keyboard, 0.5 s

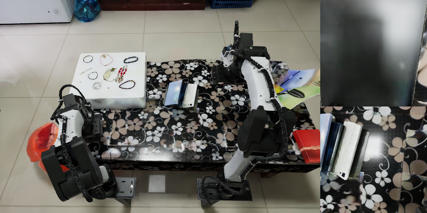R 239 642 530, -16 92 37, 99 14 6, 76. L -312 787 365, -2 98 18, 99 -1 16, 65. Camera 852, -2 84 54, 100 2 0

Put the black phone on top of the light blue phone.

L> d60 r10 w1 e4 l5 x41
